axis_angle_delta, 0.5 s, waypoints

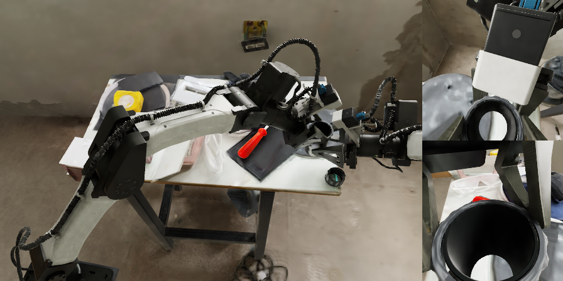R 396 -177 76, 13 95 -28, 99 -13 0, 49. L 396 -169 133, 19 -82 -54, -98 -22 -1, 55. Camera -58 -43 710, 55 17 -82, 18 -98 -9

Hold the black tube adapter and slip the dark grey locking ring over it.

right rotation: 0.09 -0.99 -0.07 0.1; gripper: 3.9
left position: 0.0 0.0 -0.4; rotation: -0.67 -0.73 0.10 0.2; gripper: 7.3
